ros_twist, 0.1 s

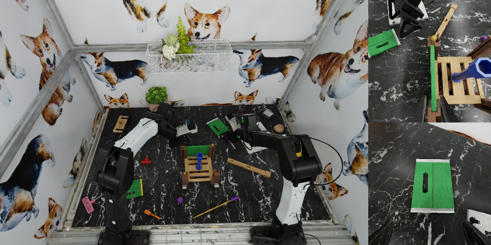R 489 -188 60, 64 37 -68, 50 -87 -1, 94. L 368 38 159, 1 -71 -70, -100 -2 0, 18. Camera -130 61 891, 64 -1 -76, -3 -100 -1

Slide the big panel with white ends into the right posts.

right_twist: {linear: {x: 0.010, y: -0.002, z: -0.002}, angular: {x: -0.01, y: 0.03, z: -0.01}}
right_gripper: {position: 0.094}
left_twist: {linear: {x: 0.004, y: 0.001, z: 0.001}, angular: {x: 0.00, y: 0.00, z: 0.00}}
left_gripper: {position: 0.017}
